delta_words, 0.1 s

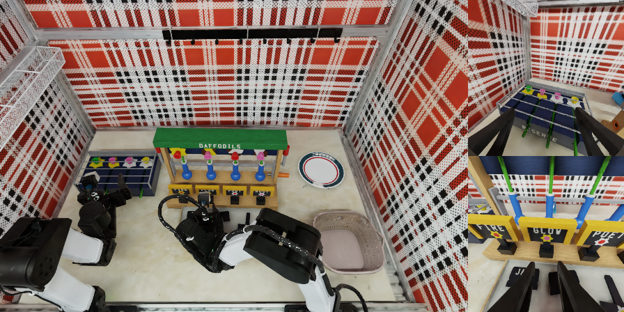R -93 794 439, -3 34 94, 100 -2 4, 34. L -416 715 494, -28 3 96, 96 -7 29, 93. Camera 877, -1 77 64, 100 1 0

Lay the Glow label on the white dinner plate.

R left 1 down 6 away 4 tipaway 0 close 1 L right 0
